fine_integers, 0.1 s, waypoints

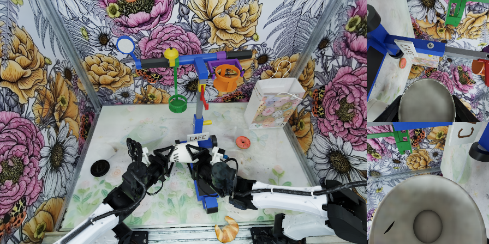R 251 38 230, 79 59 -16, -19 -1 -98, 79. L 253 105 230, 77 -62 -16, 20 0 98, 64. Camera -109 72 860, 64 -2 -77, -3 -100 0
25124,3811,22978,-15336,8818,-6034,7851,25311,10474,23008,15392,8564,5684,6368

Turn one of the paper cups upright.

25091,3801,22917,-15368,8797,-5990,7594,25313,10462,23059,15355,8538,5644,6226
